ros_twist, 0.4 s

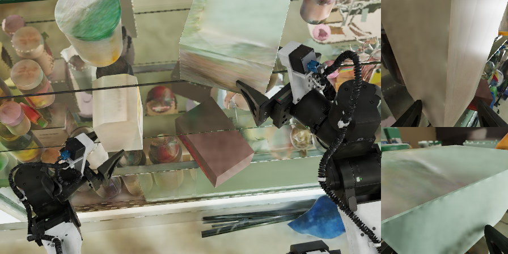R 301 -124 570, 80 57 -15, 58 -81 -2, 94. L 292 178 311, 65 -75 -8, -75 -66 2, 67. Camera -72 37 1278, 37 -4 -93, -10 -99 0

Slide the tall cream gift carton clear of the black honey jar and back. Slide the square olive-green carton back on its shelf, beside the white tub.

right_twist: {linear: {x: 0.020, y: 0.080, z: -0.005}, angular: {x: 0.00, y: 0.02, z: -0.05}}
right_gripper: {position: 0.094}
left_twist: {linear: {x: 0.002, y: -0.089, z: -0.007}, angular: {x: -0.01, y: 0.04, z: 0.10}}
left_gripper: {position: 0.068}
